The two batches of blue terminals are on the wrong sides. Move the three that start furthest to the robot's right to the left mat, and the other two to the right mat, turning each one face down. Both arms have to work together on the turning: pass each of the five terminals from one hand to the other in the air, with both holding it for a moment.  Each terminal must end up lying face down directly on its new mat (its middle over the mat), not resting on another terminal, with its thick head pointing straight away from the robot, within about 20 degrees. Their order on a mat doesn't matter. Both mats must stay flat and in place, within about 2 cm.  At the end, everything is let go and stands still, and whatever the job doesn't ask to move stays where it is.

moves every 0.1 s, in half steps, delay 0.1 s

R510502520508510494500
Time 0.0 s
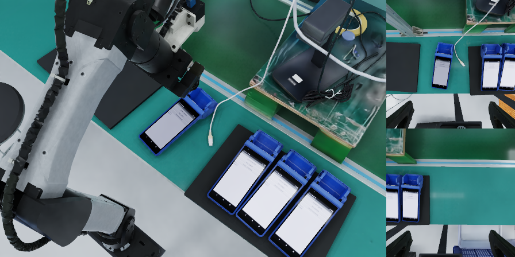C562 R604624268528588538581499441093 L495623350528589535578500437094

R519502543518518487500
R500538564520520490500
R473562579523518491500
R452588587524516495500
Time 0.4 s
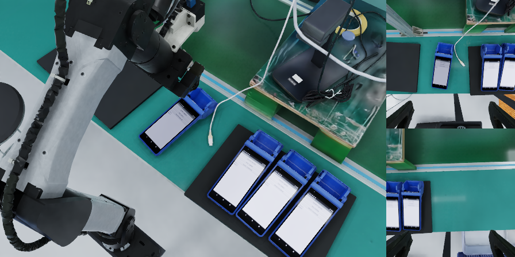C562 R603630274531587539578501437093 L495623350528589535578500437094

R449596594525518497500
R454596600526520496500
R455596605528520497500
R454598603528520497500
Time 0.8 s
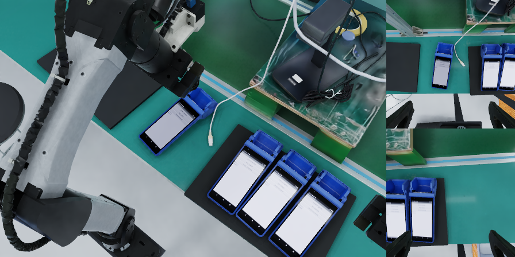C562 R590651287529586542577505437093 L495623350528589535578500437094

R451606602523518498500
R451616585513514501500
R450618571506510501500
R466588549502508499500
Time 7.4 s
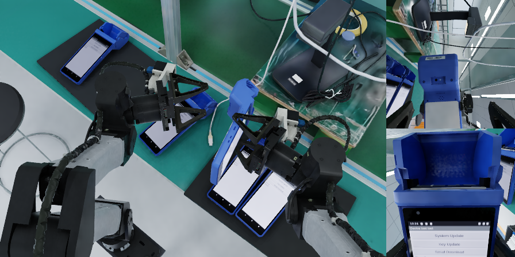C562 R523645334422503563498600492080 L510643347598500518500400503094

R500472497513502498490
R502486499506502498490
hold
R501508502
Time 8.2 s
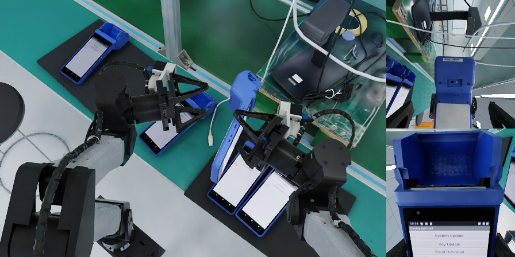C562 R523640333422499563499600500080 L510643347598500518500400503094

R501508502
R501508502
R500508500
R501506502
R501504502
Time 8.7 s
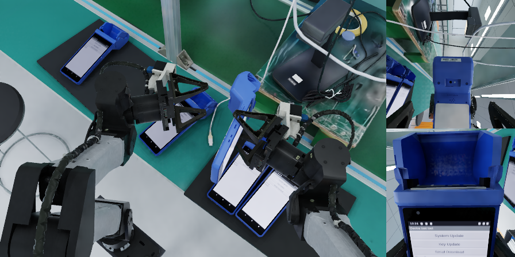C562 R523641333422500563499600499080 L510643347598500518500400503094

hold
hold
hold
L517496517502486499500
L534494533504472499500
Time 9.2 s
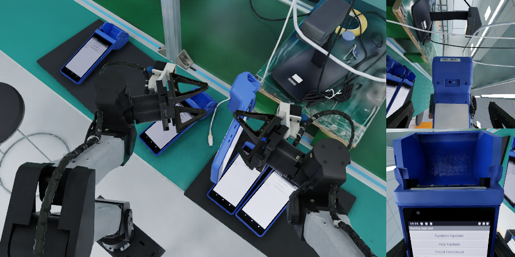C562 R523641333422500563499600498080 L511643347598500518500400503094

L563492519504474499500
L575492505503478498500
L569496497502484499500
L553500498500484500500
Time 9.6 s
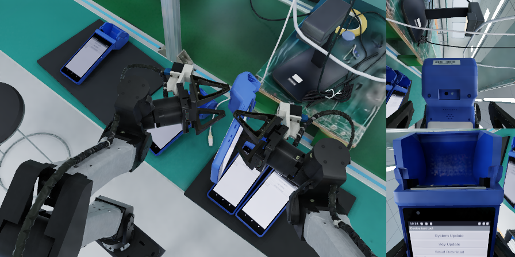C562 R523641333422500563499600498080 L522642345598500520500400501094

L532500504500486500500
L522500504500488500500
L510500507500490500500
L503498508502492499500
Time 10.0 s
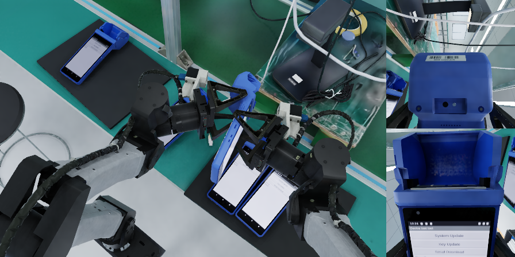C562 R523641333422500563499600498080 L529642343597500523500400501094

L497500510502492499500
L497498510
L497498507502496499471
L496498505502498499471
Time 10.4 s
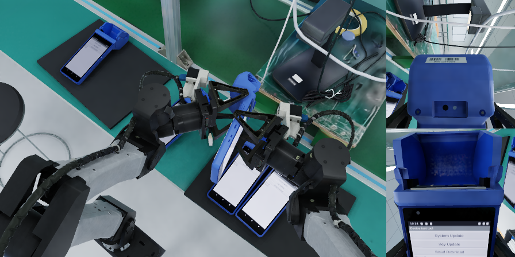C562 R523641333422500563499600498080 L529642344597500525500400501087

L497500502500498500485
L497498502502498499485
L498498501502498499485
hold
R499500498500498500514 L498498497502502499490
R499500496503496500514 L497498492502506499490
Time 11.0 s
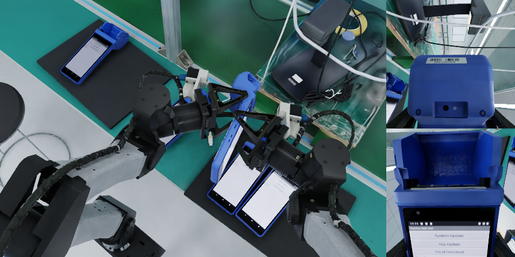C562 R523641333422500563499600498081 L529642344597500525500400501081

R510500483503494500512 L486510491504510505490
R519508471497492500500 L474520492506514508490
R551510455496494501500 L440540516515506521490
R587510442 L413562543522496534490
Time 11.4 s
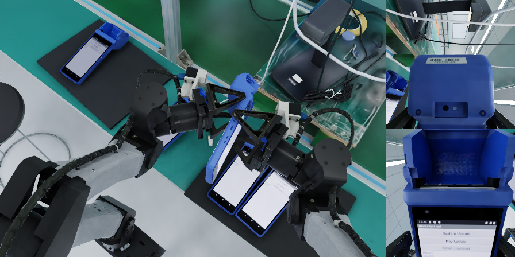C562 R523640332420499560499600501093 L527643343598501522501400499081

R625506444498508501500 L405556559535490544490
R630512450494508502500 L416528554550496548490
R615534464485506503500 L433500551560506553490
R606546475479506508500 L438492555566508556490
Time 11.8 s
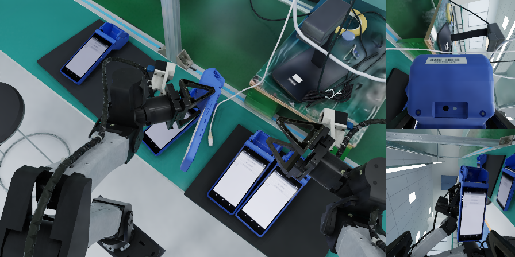C562 R544636327426496567502600509094 L510653356591520536525404489081

R574548483477504509500 L436504561562508561490
R553548491478502511500 L435518567554506564490
R524546495478498511500 L432524574552504568490
R509542496478496511500 L430520578551504570490
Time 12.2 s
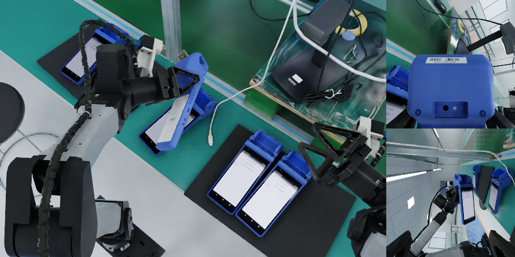C562 R557637325430496571504600509094 L499653368582536545554424464081

R502540496478496511500 L430516581551504570490
R503540498478496511500 L428512584551506570490
R502542499478498511500 L427510587549508571490
R503542498477498512500 L427506590548510574490
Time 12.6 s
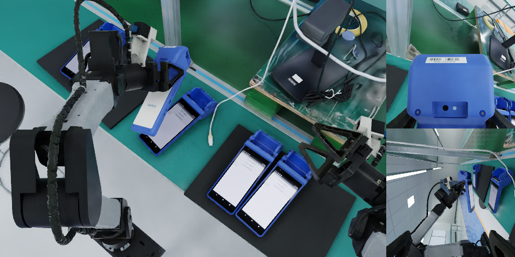C562 R557637325428496570504600509094 L486660382562555556578461451081

R502540499478498511500 L430502591547512572490
R502532499483498510500 L433498591545512569490
R502524496486500508500 L439514586534512557490
R502514496491500504500 L447526583526512546490
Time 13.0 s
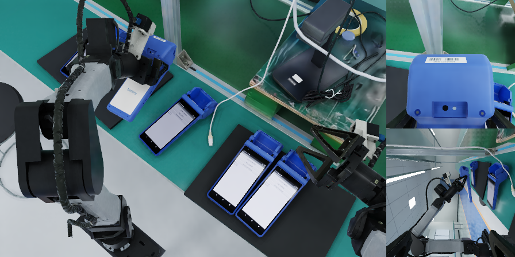C562 R557640325428498569500600503094 L477665392546564562583494445081

R500508497495500504500 L457552571511510529490
R498504497 L469570560502508516490
L484566539496506505490
L496556528494506499490
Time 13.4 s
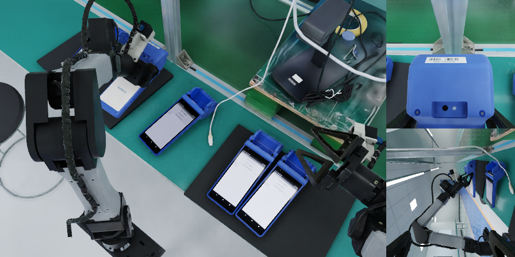C562 R558642325428500569498600499094 L470679399537573558581505442081

R499496498 L502534520498506497490
R500496500 L504522522499504496490
L504512522501504494490
L504510519503504493490
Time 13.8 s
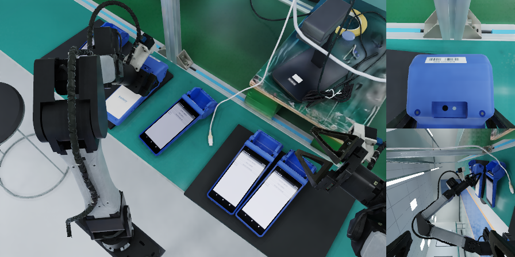C562 R558642324428499569498600499094 L469691398536578551580501441081

L506504518503504493490
L505502516504504492490
L505496516504502492490
L505494516504502492490
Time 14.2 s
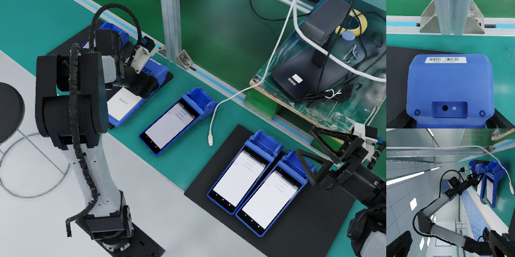C562 R558642324428499569499600500094 L469693398537579549580500440081

L505494516504502492490
L505494516504502492490
L505494516504502492490
L506494515504502492490
L506498508503502493514
L505500496498504494514
L504496478489504495511
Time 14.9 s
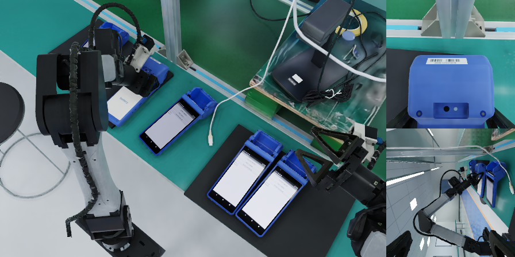C562 R558642324428499569498600500094 L469692400538577550580500440087

L500498448478504496500
L488472422473506500500
L478436405474508504500
L446406450481506511500
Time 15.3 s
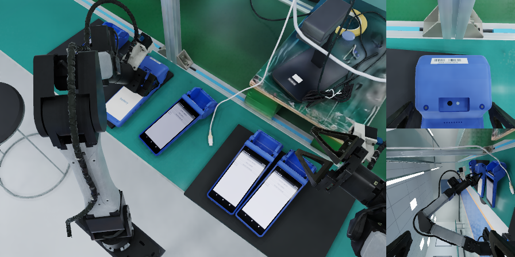C562 R558642324428499569498600500094 L467690398539579548579497439093

L422402495486504515500
L406464527475504516500
L401538527457502516500
L407596528445502513500
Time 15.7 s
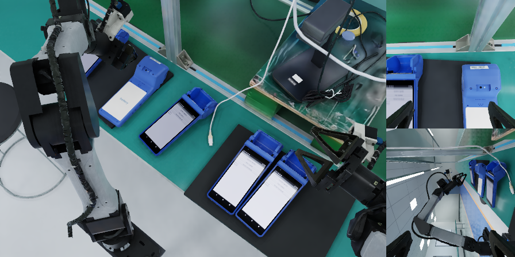C562 R558642324428499569498600500094 L453668408533578554579509439093

L411608527445502513500
L422576532459502512500
L433548537471500511500
L457534516477500506500
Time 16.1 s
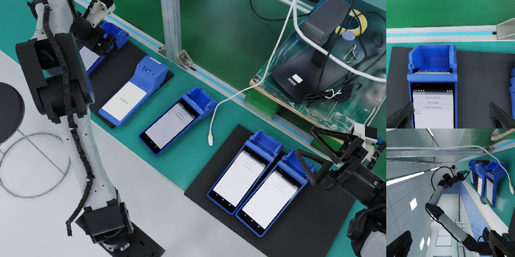C562 R558642324428499569498600500094 L436679425526586545579508439093

L476534498478500504500
L495540469474500499500
L503540460473500497500
L507540455475500496500
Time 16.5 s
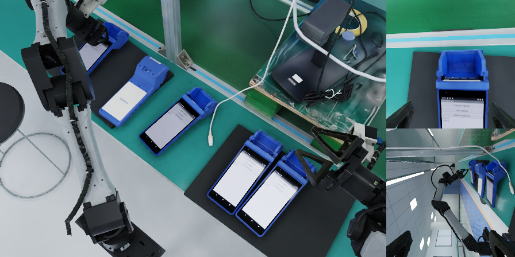C562 R558642324428499569498600500094 L430679432523586546579511440093

L507536458476500498500
L508536460478500496500
L508536460478500496500
L506534464480500497500
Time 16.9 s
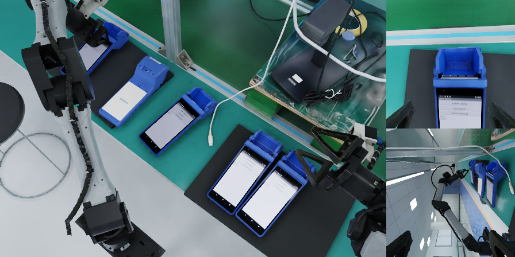C562 R558642324428499569498600500094 L431679430523587544579510439093

L505530469483500497500
L504524478486500498500
L503514488492500499500
L502504496
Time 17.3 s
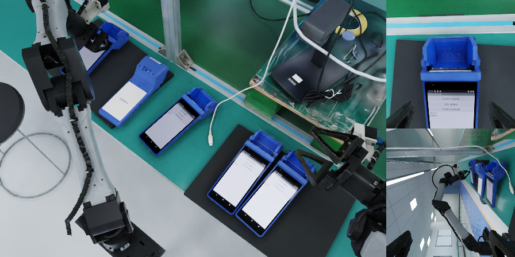C562 R558642324428499569498600500094 L431683426524590537579504439093

L500492503
L500488507
L500488507
L500488507
L499488506
L499490506
L499490506
L499490506
L499492506
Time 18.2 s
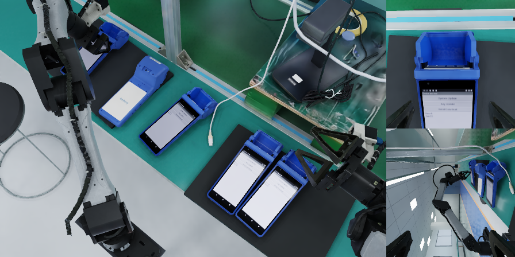C562 R558642324428499569498600500094 L431684426524590535579503439093

L500494503
L501496502
L501496502
hold
hold
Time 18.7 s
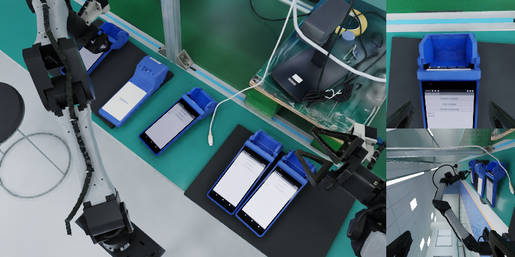C562 R558642324428499569498600500094 L431684426524590536579504439093

hold
L498512497497498502500
L493528493494498505500
L493548490490498503500
L497568485486498501500
L499572486484498499500
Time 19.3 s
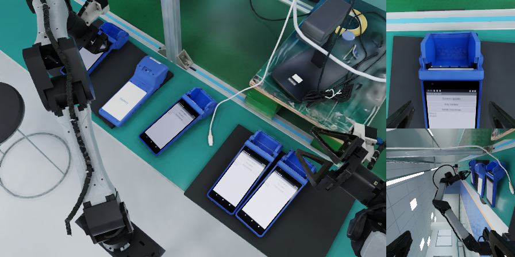C562 R558642324428499569498600500094 L430684427523590536579505439093

L501578484483498497500
L502568486483498497500
L501554487486498498500
L501542487489500498500
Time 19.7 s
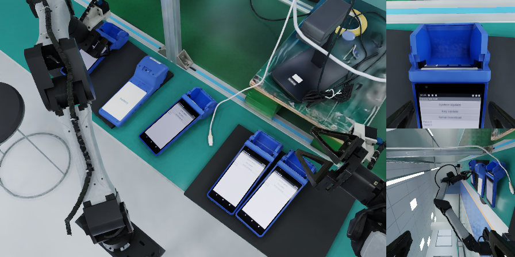C562 R558642324428499569498600500094 L430690426523591533579502439093

L502534489490500500500
L500530490492500499500
L502530489492500499500
L504530482488500497472
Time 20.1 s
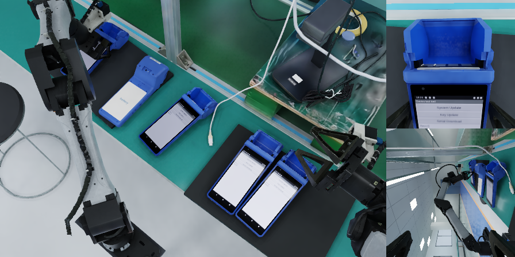C562 R558642324428499569498600500094 L430691426523592532579502439093

L507524475486500498472
L510500473486500495485
L514484468483500493485
L526440444481496484485
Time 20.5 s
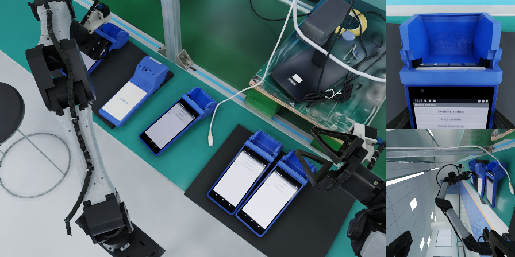C562 R558642324428499569498600500094 L430692426523592531579501439081

L540396422480494475490
L542350415487488465490
L544304414495484456490
L549276428511480450490
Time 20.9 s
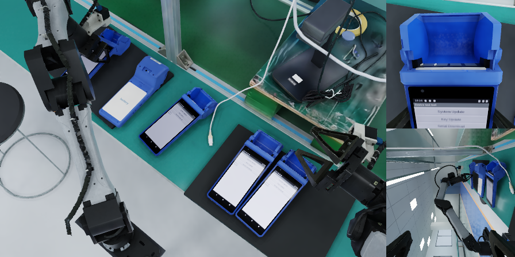C562 R558642324428499569498600500094 L433688416530594519581486442081

L559264438522478449490
L594292425519480444490
L623328408511486440490
L648374395502490434490
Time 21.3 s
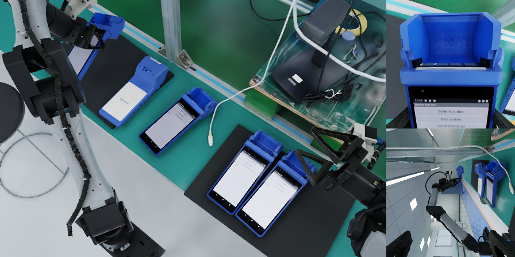C562 R558642324428499569498600500094 L438663404544586525583472452081

L661402398499492434490
L668416401498494432490
L667414406501494433490
L661410412501494433490
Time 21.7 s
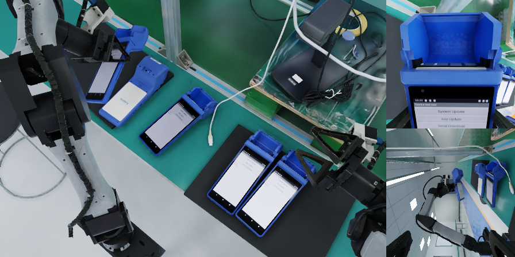C562 R558642324428499569498600500094 L460657384564575517574445462081

L658410415499492431490
L657410420495494429490
L656414422490494428490
L652412424488498429490
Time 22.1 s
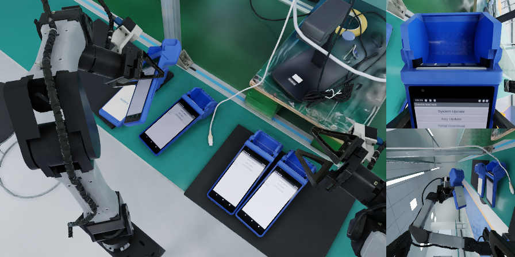C562 R558642324428499569498600500094 L482654368579560513560426470081

L648412422487500431490
L637408423489504434490
L625406427491506437490
L607404437495508442490
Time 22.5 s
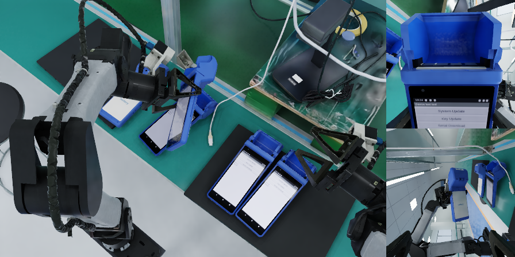C562 R558642324428499569498600500094 L505652353590543507543411483081

L594402442499510444490
L584398446502512444490
L579398442504512445490
L579400438506512446490
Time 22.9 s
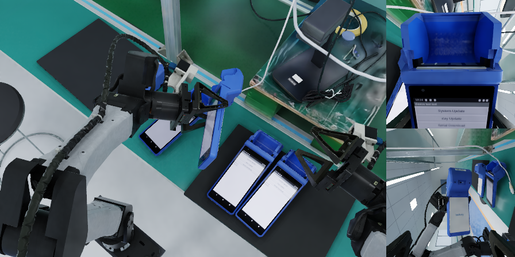C562 R558642324428499569498600500094 L519650343596527504527404496081

L578404434507510448490
L582422426504512455490
L580438422502512462490
L563440440508510467490
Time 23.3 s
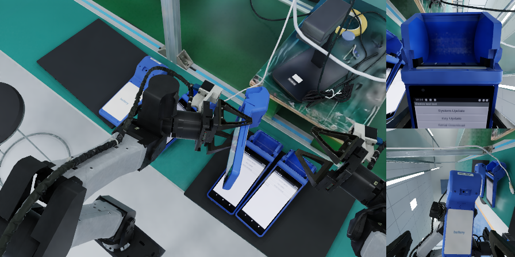C562 R558642324428499569498600500094 L532650330599514494514401507081

L544438458513506471490
L521430485522500472490
L509426499524496472490
L502432503526496474490
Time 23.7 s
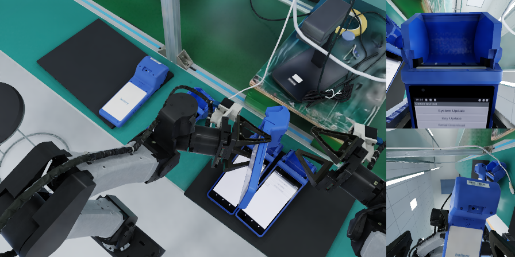C562 R558642324428499569498600500094 L540651323599510488512402513081

L501436502525498477490
L500438500525500477490
L499440498525500477490
L499440498524500478490
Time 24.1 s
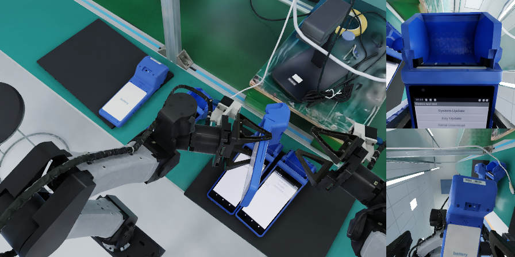C562 R558642324428499569498600500094 L540650323599509489510401513081

L500446497523500481490
L499456498518500484490
L500468500513500488490
L501480502510500493490
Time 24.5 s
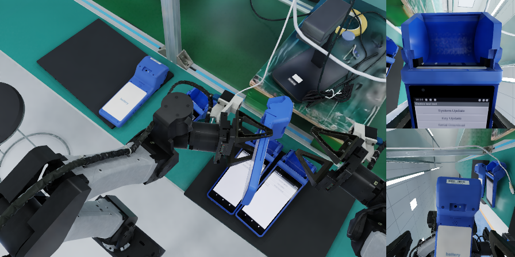C562 R558642324428499569498600500094 L540645323599504490504400506081

L500490500506500495490
L500494500
hold
hold
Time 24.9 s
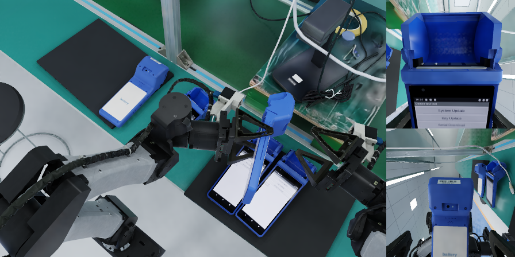C562 R558642324428499569498600500094 L540643323599501490501400503081

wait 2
R494498522500512500500
R487496544500524500500
R464496553500526500500
R437496556500522500500
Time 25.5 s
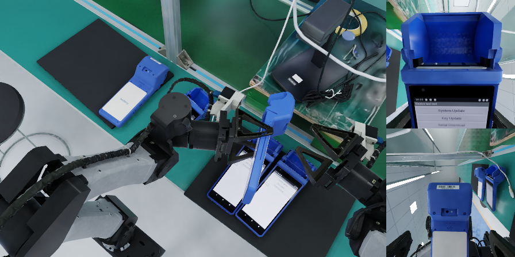C562 R556642328432499574498600499094 L540643323599501490501400502081

R436496544502516499500
R449494535502516499500
R468494524502512499500
R476494518502510499500
